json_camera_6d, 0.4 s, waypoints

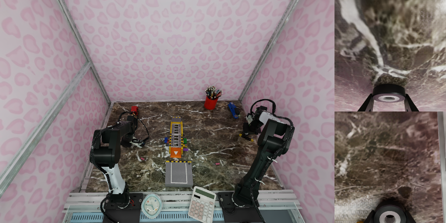R 570 152 994, 4 52 85, 98 14 -14, 39. L -280 221 948, -33 57 75, -15 75 -64, 39. Camera 876, -2 -65 -76
{"right": {"position": [0.570, 0.152, 0.994], "rotation": [0.189, -0.843, 0.504, 0.981, 0.139, -0.136], "gripper": 0.039}, "left": {"position": [-0.280, 0.221, 0.948], "rotation": [0.931, 0.326, 0.164, -0.151, 0.755, -0.638], "gripper": 0.039}}

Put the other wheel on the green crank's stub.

{"right": {"position": [0.570, 0.148, 0.990], "rotation": [0.189, -0.843, 0.504, 0.981, 0.139, -0.136], "gripper": 0.027}, "left": {"position": [-0.281, 0.207, 0.929], "rotation": [0.931, 0.326, 0.163, -0.151, 0.753, -0.641], "gripper": 0.027}}
